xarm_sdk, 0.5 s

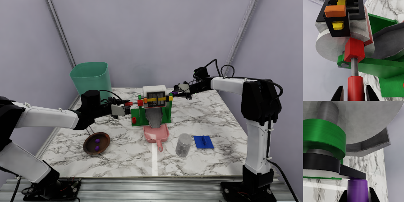R 476 -144 155, 26 81 -53, 82 10 57, 22. L 342 124 185, 58 -78 -21, -42 -7 -90, 27. Camera -176 7 636, 77 -1 -64, 0 -100 1
right.set_servo_cartesian([475.6, -143.9, 155.4, 132.8, -39.3, 131.6])
right.set_gripper_position(202)
left.set_servo_cartesian([341.6, 124.3, 185.3, -103.1, -21.9, -138.4])
left.set_gripper_position(243)

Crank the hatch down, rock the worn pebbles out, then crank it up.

right.set_servo_cartesian([455.0, -151.6, 111.1, 135.5, -40.5, 129.3])
right.set_gripper_position(161)
left.set_servo_cartesian([341.5, 124.3, 185.2, -103.0, -21.9, -138.4])
left.set_gripper_position(234)
